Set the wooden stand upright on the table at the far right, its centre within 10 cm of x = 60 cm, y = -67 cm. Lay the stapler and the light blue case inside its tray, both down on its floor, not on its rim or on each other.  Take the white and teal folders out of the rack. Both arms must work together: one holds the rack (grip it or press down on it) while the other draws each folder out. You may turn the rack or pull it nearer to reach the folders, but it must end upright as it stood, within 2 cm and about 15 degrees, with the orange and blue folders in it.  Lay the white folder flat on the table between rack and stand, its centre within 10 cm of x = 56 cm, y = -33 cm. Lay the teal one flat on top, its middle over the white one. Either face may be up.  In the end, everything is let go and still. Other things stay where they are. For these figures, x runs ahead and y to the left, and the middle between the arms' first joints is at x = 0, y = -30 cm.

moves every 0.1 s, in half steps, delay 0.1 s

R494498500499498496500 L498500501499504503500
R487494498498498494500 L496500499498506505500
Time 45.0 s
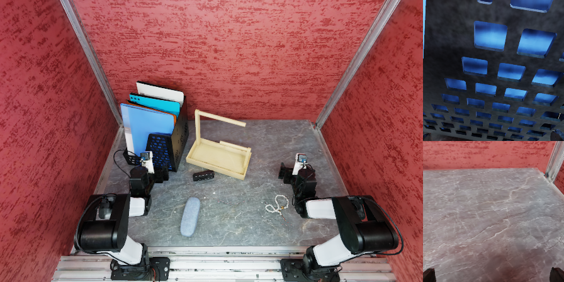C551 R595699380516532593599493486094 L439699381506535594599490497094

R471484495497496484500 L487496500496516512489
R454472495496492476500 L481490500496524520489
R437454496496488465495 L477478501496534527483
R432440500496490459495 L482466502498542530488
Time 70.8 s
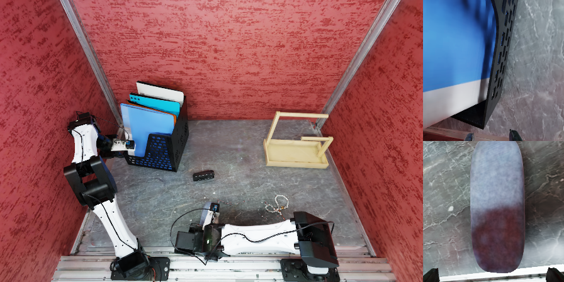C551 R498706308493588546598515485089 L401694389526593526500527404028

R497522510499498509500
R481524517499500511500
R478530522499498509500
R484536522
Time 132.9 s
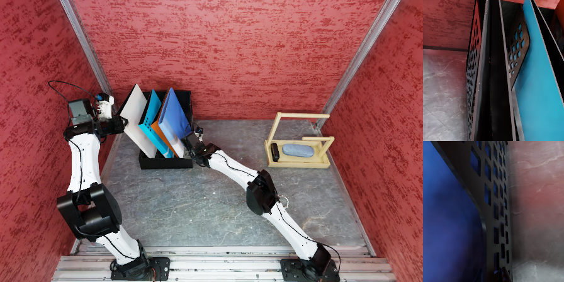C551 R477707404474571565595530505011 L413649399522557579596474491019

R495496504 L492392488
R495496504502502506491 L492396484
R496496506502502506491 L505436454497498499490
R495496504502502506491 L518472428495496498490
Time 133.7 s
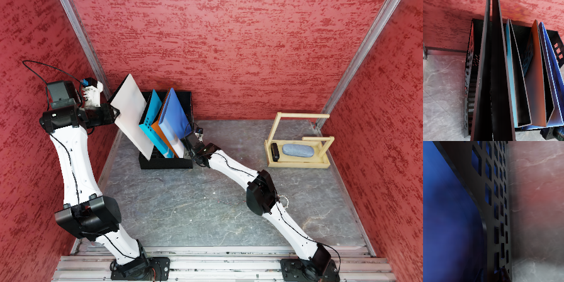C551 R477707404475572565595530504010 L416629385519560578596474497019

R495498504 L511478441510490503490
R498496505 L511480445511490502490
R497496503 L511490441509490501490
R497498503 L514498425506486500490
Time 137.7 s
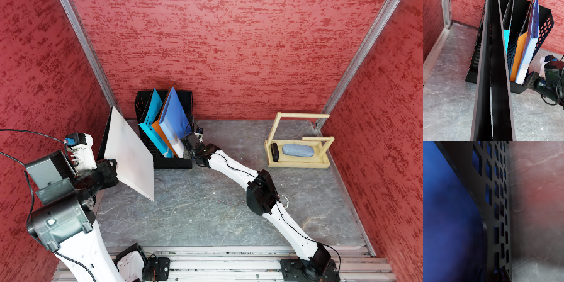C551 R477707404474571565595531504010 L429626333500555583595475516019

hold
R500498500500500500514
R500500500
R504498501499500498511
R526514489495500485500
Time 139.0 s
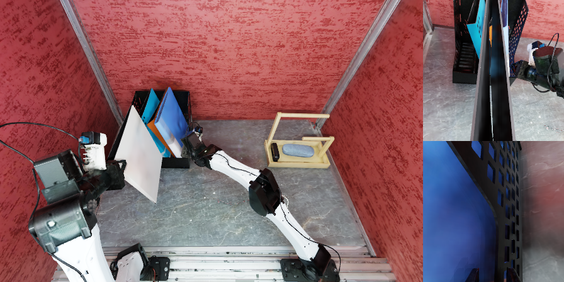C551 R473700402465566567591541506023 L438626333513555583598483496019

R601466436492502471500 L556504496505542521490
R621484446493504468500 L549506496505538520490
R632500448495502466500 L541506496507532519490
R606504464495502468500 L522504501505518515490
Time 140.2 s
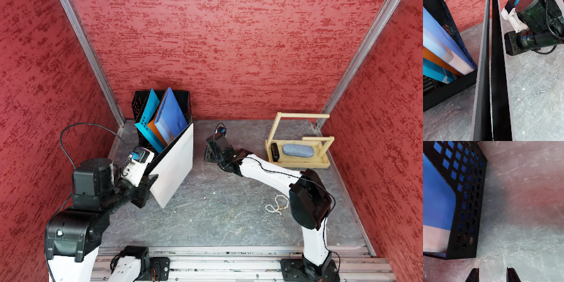C551 R503687387469566568593535509023 L461636327543554572583509445019

R612510457493498467500 L518500509520504508490
R614514450493496467500 L524494513521504505490
R632524440490496463500 L539498508523512507490
R610522451488498466500 L528492507518508504490
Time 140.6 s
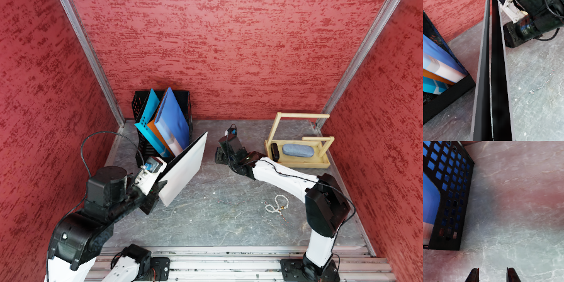C551 R513685385470565569594532511023 L466639326547552571577516438019

R608516452488498466500 L525486512520506502490
R610522445488496466500 L530480513523506499490
R630532434485496463500 L545484508523514499490
R611530443486498465500 L532484506518510498490
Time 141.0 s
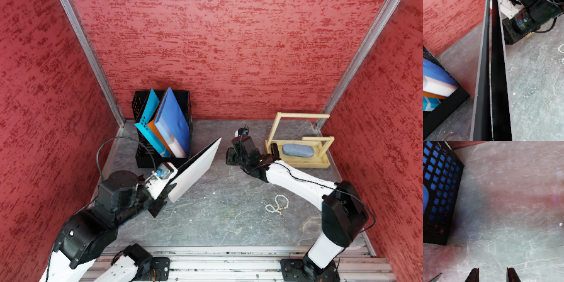C551 R523682382471565571595529512023 L473640325554548569569521431019

R608526444486498467500 L531478510520510497490
R610534439483496463500 L537476510524512496490
R626542429483496462500 L551478508527520497490
R608540439481498464500 L540478505522514497490
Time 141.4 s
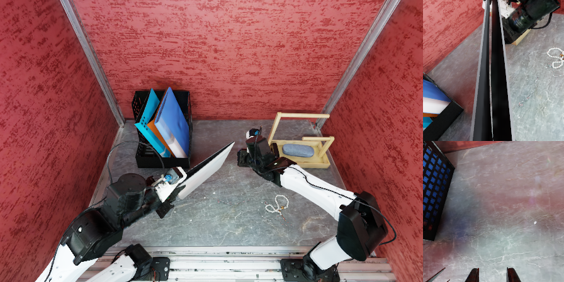C551 R536678380473563573596526513023 L481641324562544565560526425019

R606542434479498465500 L540472512524514496490
R607548429477496464500 L545470514526514495490
R623554420476496462500 L556474515528518497490
R606554427475498464500 L544478512525514498490
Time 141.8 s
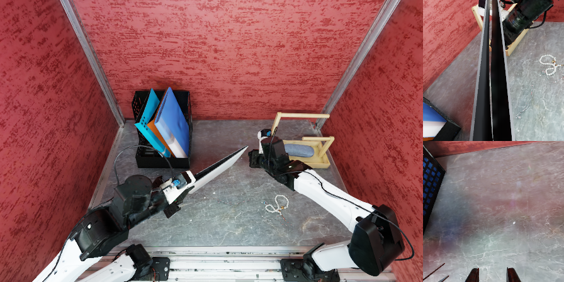C551 R548675377476562575597522514023 L488640324569538562553532422019

R602550427476496466500 L542474517527514497490
R601554425474494467500 L545470520530514496490
R615560416471494466500 L554470522534518495490
R596560422472496467500 L544472517528514495490
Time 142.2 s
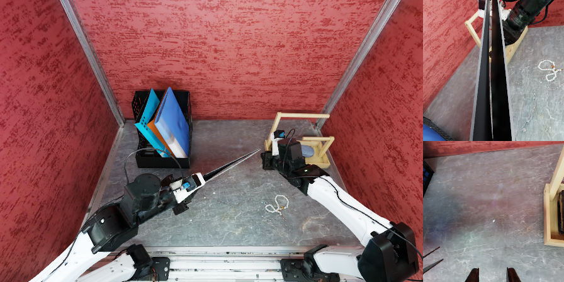C551 R558673375478561576597518514023 L493639326572533560547540421019

R587558421471494470500 L541472520530514496490
R590564418468492469500 L542468524534514495490
R605566413468492469500 L546470529539516495490
R584566418467494473500 L535470522532512495490
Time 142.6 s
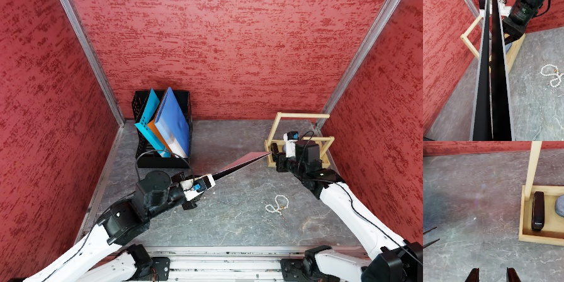C551 R573670371483560578598511513023 L501641329578528557539550422019

R574564415468492475500 L534472531539510495490
R574566413466490476500 L535472539546510497490
R570570415465492478500 L531476540542508498490
R557568419466492480500 L531482548547508501490
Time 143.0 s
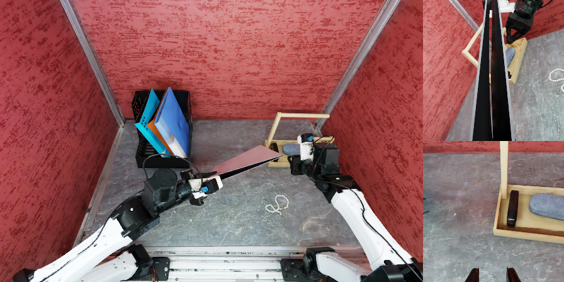C551 R585668368487560579599505512023 L507643334580522555533561428019

R537570424464490483500 L531484553554508503490
R522574429464492487500 L530494564560508507490
R516574431464494489500 L528502569563508510490
R507570434465496491500 L522508571561506513490
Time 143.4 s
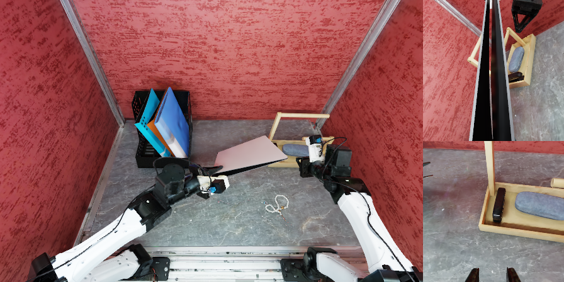C551 R589668366486560578599502516023 L511648343582517555525576440019

R505570435465498491500 L517510568560506513490
R508572436465498491500 L512500553552504510490
R508570438465500491500 L507504551548504511490
R508566442466500493500 L505512551544502512490
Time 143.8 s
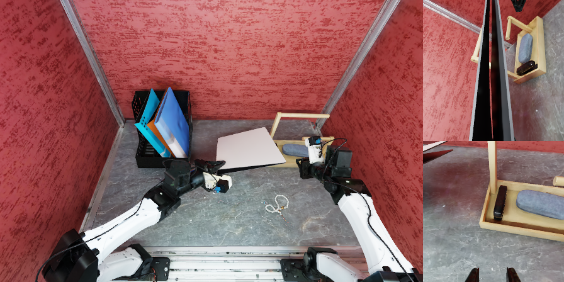C551 R588669365486562577598501517023 L513656352582515556516587454019

R506556451469502496500 L503524558541502515490
R505546460474502498500 L501538559537500517490
R505538466478502499500 L499544559536500519490
R504528473483502500500 L497544558536500519490
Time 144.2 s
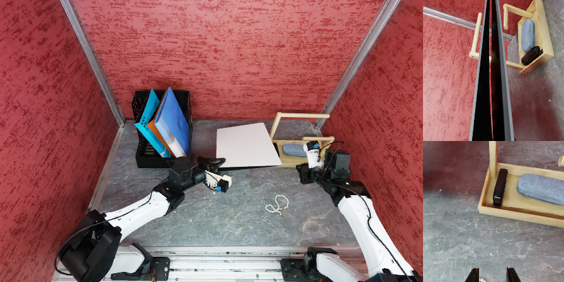C551 R589675361487569572598500518023 L514666362581515557504595468019

R500518481487502500500 L498522543530500513490
R498512488492500501500 L495524542528500514490
R498504494 L496528544528500514490
L494540551527500516490
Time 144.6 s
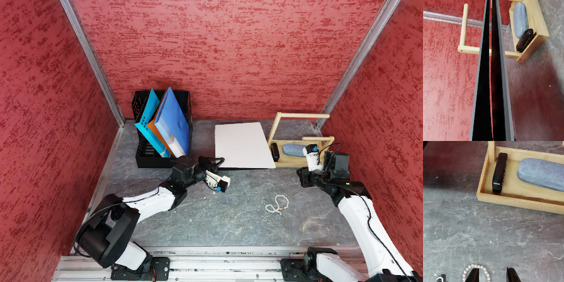C551 R590677358488573568599500517023 L513674368580517558495598478019

R499496503 L492552558525498519490
R498496505 L492548558528500520490
R498496505 L494532557529500516490
R498494505 L496528556531500515490
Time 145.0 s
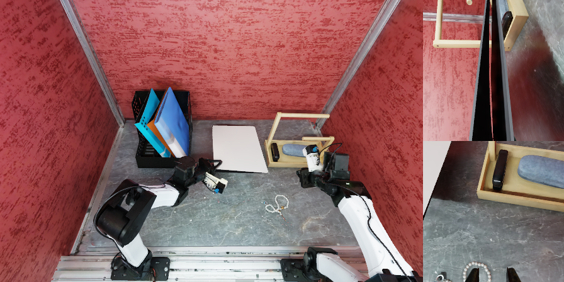C551 R590677358488573567599500517023 L511689374577524559482597483019

R498496505 L499528558530502513490
R498494505 L500520549527502510490
R498496505 L498524539523500507490
R499496504 L499522528520500502490
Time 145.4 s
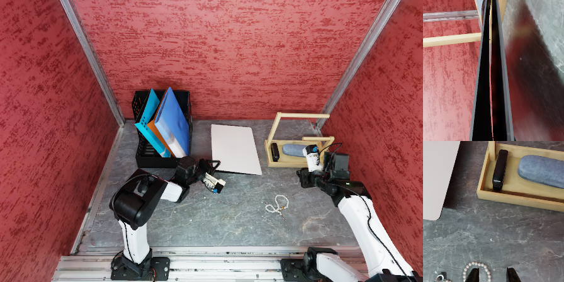C551 R589677358488573567599500517023 L510698380576526560475596490019

R499496504 L500520523516500499490
R499496504 L499510522514500497490
R499496504 L498504518512500498490
R501496504 L499502515511500496490
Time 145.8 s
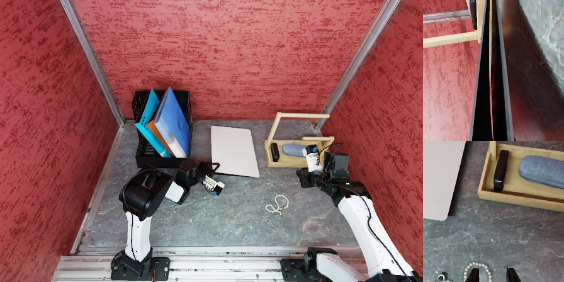C551 R589677358488573567598501517023 L510704381576525560473596493019

R501496504 L499506515509500497490
R501496502 L498512513508498497490
R501496502 L498510511506498498490
L498504511506498498490
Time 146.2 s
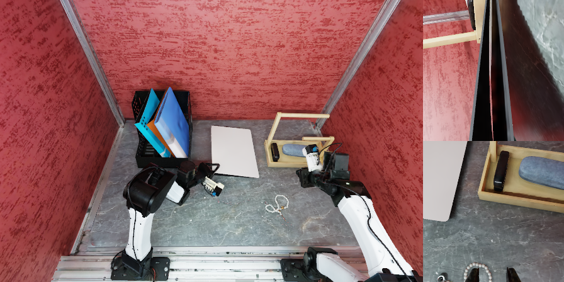C551 R589677358487573568598501517023 L510706381576524560474596495019

L496506512506498498490
L496510512506498498490
L495512510
L495506510
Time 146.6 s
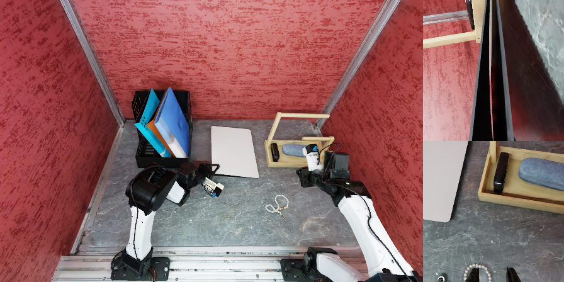C551 R589677358488572568598501517023 L510708381576523561474597496019

L497498510
L497496510
L497498510
L497500510
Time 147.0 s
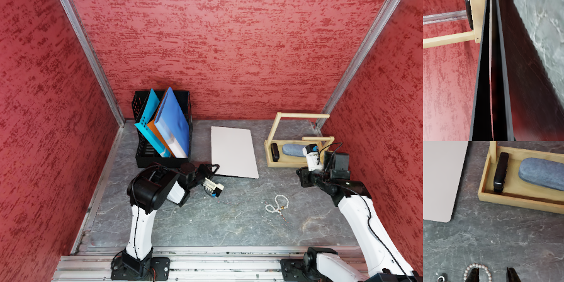C551 R589677358488572568598501517023 L510708382576522561474597496019

L497500510
L498498507
L502494506
L504494505
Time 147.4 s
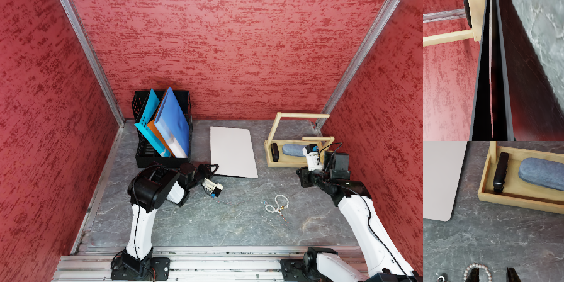C551 R589677358488572568598501517023 L509709382576522561474597497019

L503494503
hold
hold
hold
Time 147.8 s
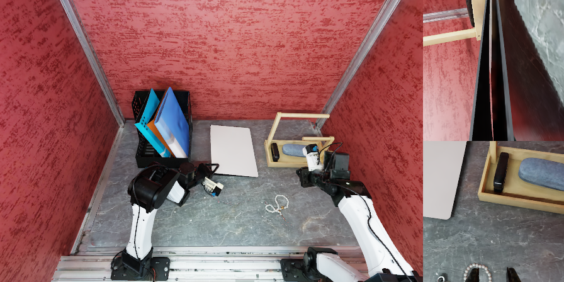C551 R589677358488572568598501517023 L509708383576521562475597498019

hold
L503502501497500503505
L503502501494500506500
L507506502486500515530
L509508501479500524530
L510510503469498534540
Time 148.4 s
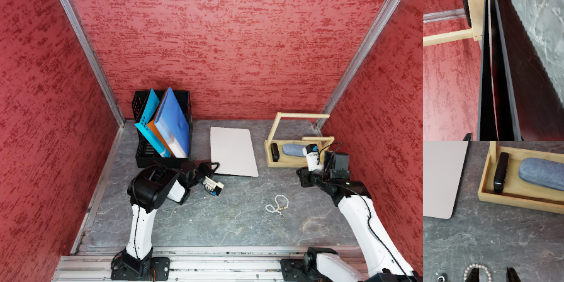C551 R589677358488572568598501517023 L510708384575525561471596496048

L515520499462498543523
L510542492453498548526
L502562482447496554515
L483572468443496556508
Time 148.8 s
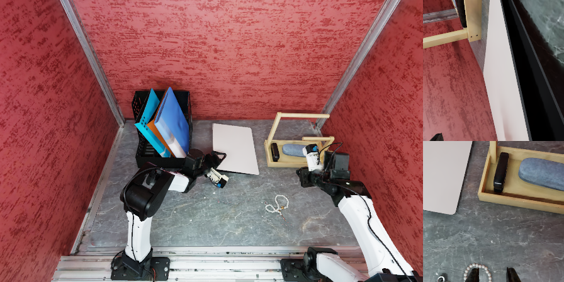C551 R589677358488572568598501517023 L515704389570542558457589487084

L470570457444496557500
L452558440449498549500
L437544429457498542500
L432516420466498531500
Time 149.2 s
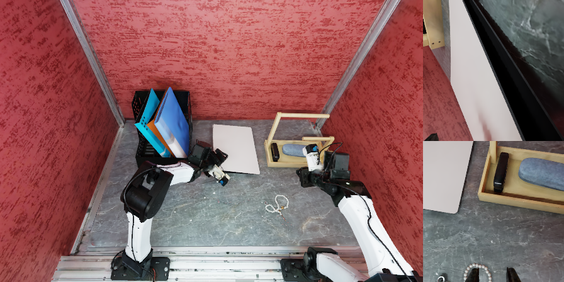C551 R589677358488572568598501517023 L513709387559565549441575472084

L432488424474498524500
L439466428477496514500
L439460434476492510500
L449482444475492508500
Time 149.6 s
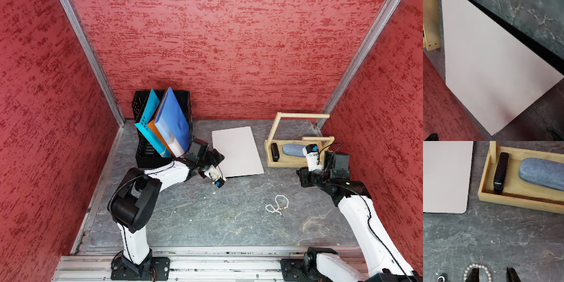C551 R589677358488572568598501517023 L508698382556567549438573471084

R490502501501502502500 L444498437470484500500
R479504505 L440508432466474488500
R453506512500504506500 L434508425464468481495
R427510517501506508500 L437500429466466474495
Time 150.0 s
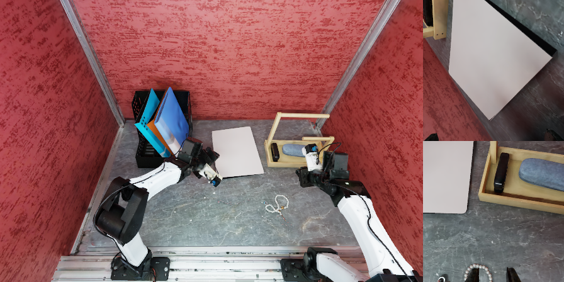C551 R588677358487572568598500518023 L502693378555567550444574464084

R438512517499508509500 L453502444471472476500
R441514520501512510500 L460504452471474478500
R440514523501516510500 L462504458471476478500
R424514524502514512500 L460502457473474478500
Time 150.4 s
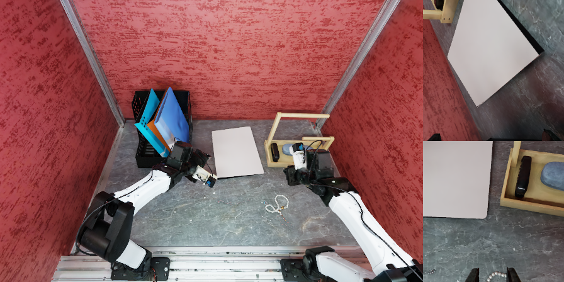C551 R575678361484572568598504519023 L495689373556563554460577451080

R443510520501514510500 L467508459475480483500
R448506522503516509500 L467506460476482481494
R441500527504516511500 L464506462474480479494
R421500527505514513500 L457504460473476478500
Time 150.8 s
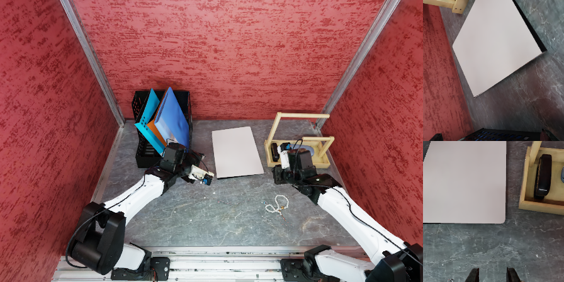C551 R564681363483572567598507517023 L490685371557559557474579444075

R440500523504512511500 L468508462475482481500
R445500523506514511500 L470508462475484481500
R439500525506516511500 L464512464470482481500
R419502528506514511500 L457510462469478477500
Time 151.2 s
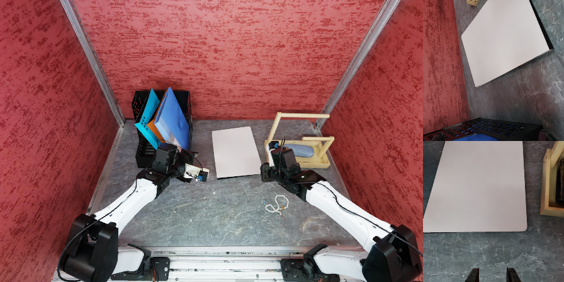C551 R553682366482571568598511515023 L485680370557555561488580441075

R439502521503512509500 L467516460471484483500
R444504521504514511500 L469518460468484481494
R440502523504514511500 L465520461466482480494
R418504526504512511500 L457516462465478478500
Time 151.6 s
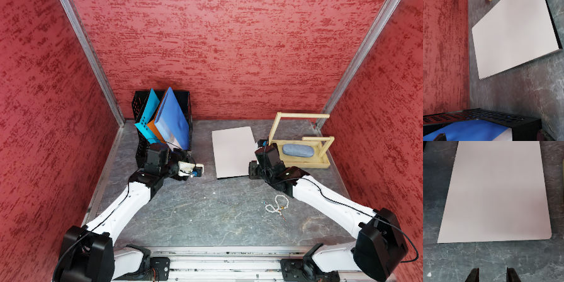C551 R543683369482571568598514513023 L481675370557551565499579438071

R436506518503510509500 L468520462468484481500
R439506519503512509500 L470520462468484479500
R437506520504514511500 L467522465465484478500
R419506524504512511500 L459516468464480476500
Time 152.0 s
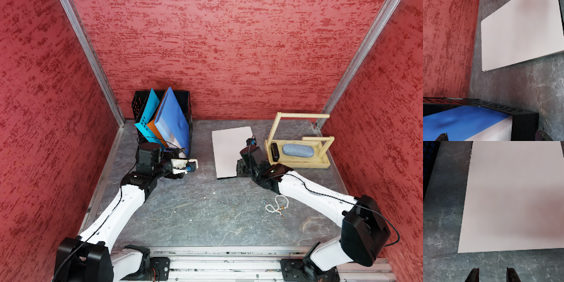C551 R530684372480569569598518510023 L474671369555548568515575435069

R438510517503510509500 L470518468468486481500
R440510516503510508500 L474510469468486479494
R436510518503512509500 L472502474469484477494
R419510522503512509500 L465490478470480474500
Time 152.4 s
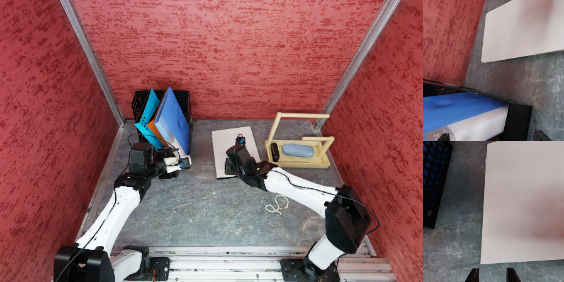C551 R520686375479568570597521509023 L469670369554549569525569432065

R439514513501510508500 L475494477473484478500
R441516514501510508500 L475494477473484478500
R439516515501512508500 L474496479471484476500
R420514519501512508500 L464490483469480472500
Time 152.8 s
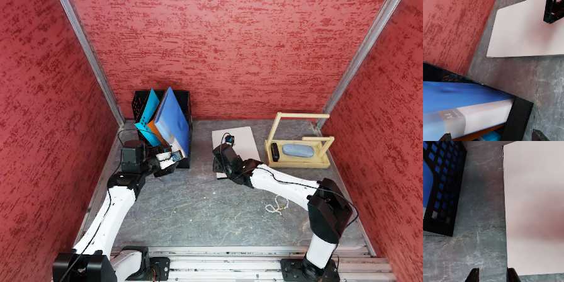C551 R509686378477567571596526507023 L464665369552547572538562432064

R437518509499510504500 L476496481473484478500
R443524507499510503500 L478500480473484476494
R446528508497510503500 L478502480470484474494
R429528514497510503500 L467494484469480472500
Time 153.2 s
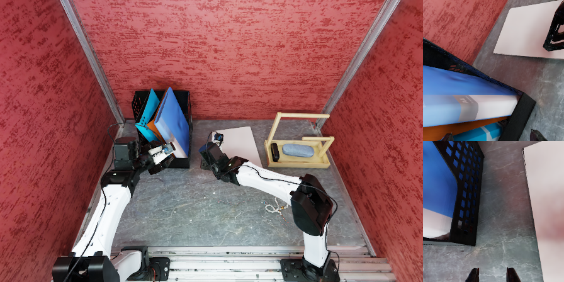C551 R495686382474564573595532505023 L458661371549546574552554433058

R447532506496508501500 L478498484473484478500
R448536501496510499500 L476502487470482474500
R446536504496510499500 L471504489466478469500
R448530507498510501500 L470506491467478471500
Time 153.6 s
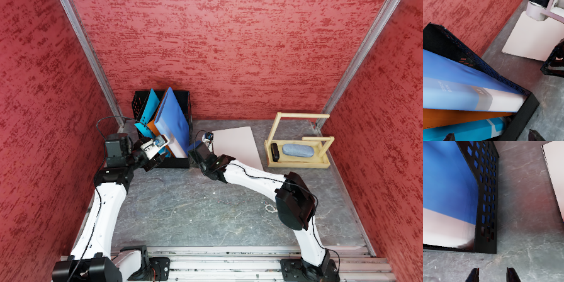C551 R484687385473562573593536504023 L452655372545544577563545437058

R460534499497508497500 L464500493466474467500
R475536494494508496500 L463500496464472462500
R488530496496508495500 L454496501460466459500
R498528494496508493500 L454496501460464457500
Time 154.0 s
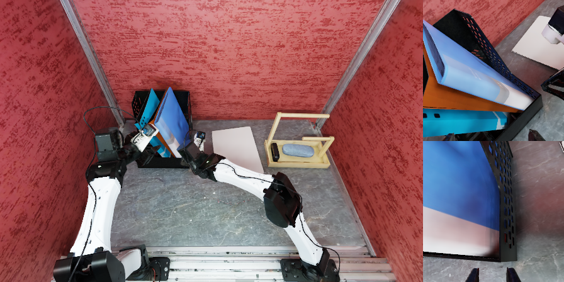C551 R477688386472561574592538503023 L446650375541544580575534443058

R505532490496506493500 L456500500459464455500
R505530490496506493500 L458504500459462455500
R505530490497504492500 L458510502458460453500
R505532490497504492500 L460512501461460454500
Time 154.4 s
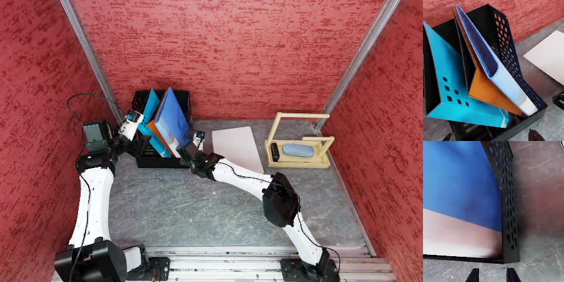C551 R477688386473562574592539502023 L437644379534545583589512457058

R503530490497504492500 L471520495465468466500
R504528492496502493500 L472524493466470469500
R505522496496502495500 L474526492469470471500
R506510500 L473524495469470472500
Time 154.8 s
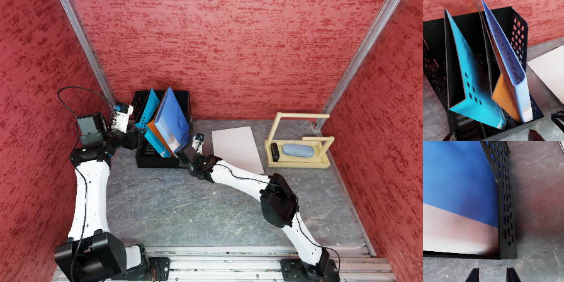C551 R477691385475563574593536500023 L433641381530547583595497468058

L478526491473476478500
L480526490474478479500
L482528489475478481500
R503496501 L480528492475478481500
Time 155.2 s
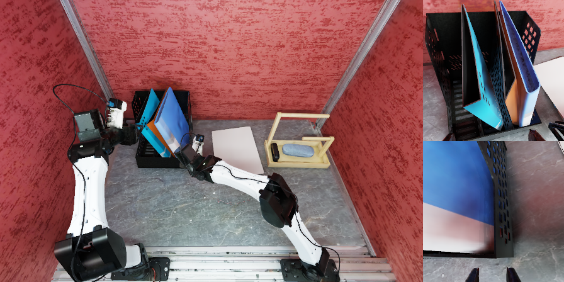C551 R477693385476564573594535500023 L430640383525549583597487478058

R501496502 L482528491476480481500
R501494502 L483528489476482481500
R501494502 L483528489477482483500
R501494502 L489528487478486486500
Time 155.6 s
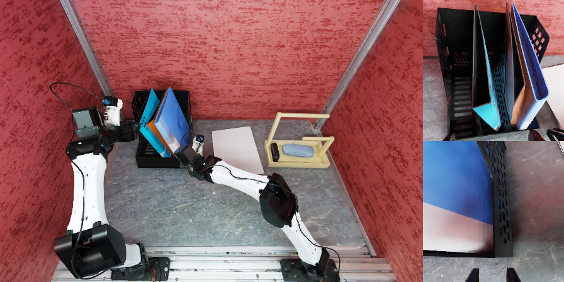C551 R477693385476564573594535499023 L428640384523550584597481485058

R501494502 L493530486480490490500
R500494500 L494532483480492492500
R500494500 L496532482483494493500
R500494500 L496530482483494493500
